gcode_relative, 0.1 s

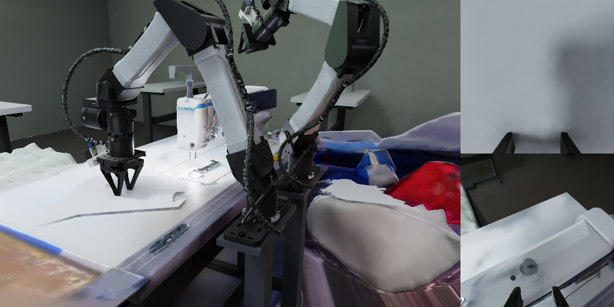R 239 -288 350, 74 -43 -51, -50 -87 0, 26. L 360 138 18, 4 1 -100, 1 -100 -1, 40. Camera -224 713 332, 44 -86 -27, -89 -46 1

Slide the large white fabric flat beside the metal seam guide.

T2 G91 G1 X-1.4 Y-0.2 Z0.4 A0.0 B-0.2 C0.0 S40.0
